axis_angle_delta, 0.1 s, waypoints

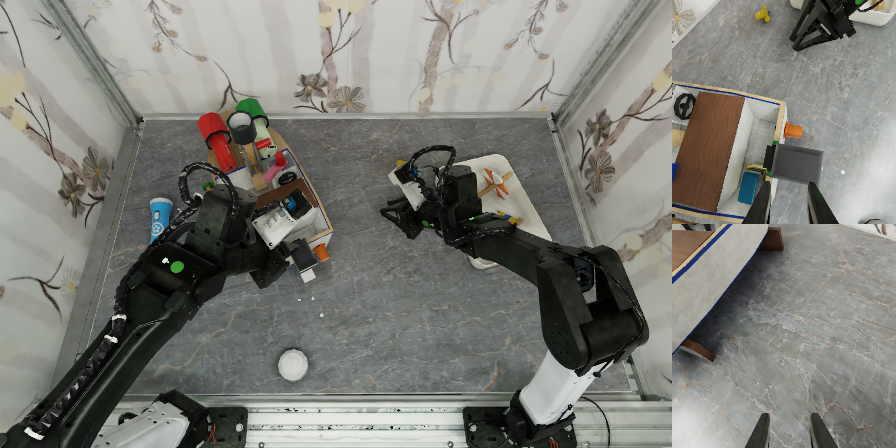R 430 -82 78, 45 69 -56, 76 -63 -17, 26. L 284 119 224, 45 -49 -74, -81 -58 -11, 26. Camera 2 36 858, 45 0 -89, 0 -100 0

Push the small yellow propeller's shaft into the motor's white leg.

right position: 1.8 -0.7 -0.5; rotation: -0.68 -0.26 0.68 8.3; gripper: 2.6
left position: -3.5 3.0 -0.8; rotation: 0.37 0.73 0.57 6.7; gripper: 2.7
